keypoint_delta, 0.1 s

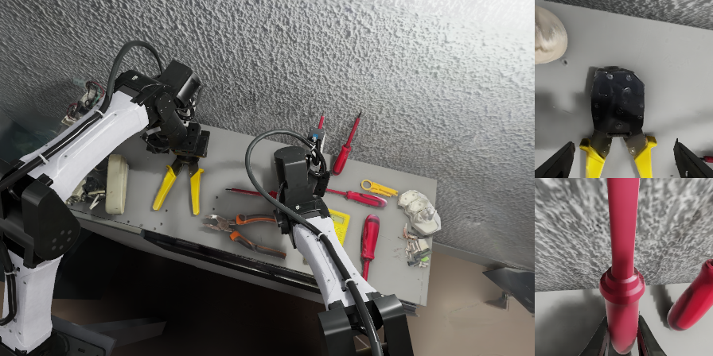R 105 706 315, 31 60 74, 94 -7 -34, 23. L -193 700 338, 6 100 5, 99 -5 -13, 86. Camera 750, 0 93 36, 100 0 0

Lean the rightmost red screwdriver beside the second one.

R505504507528497491485500504 L498483497497504512488495516
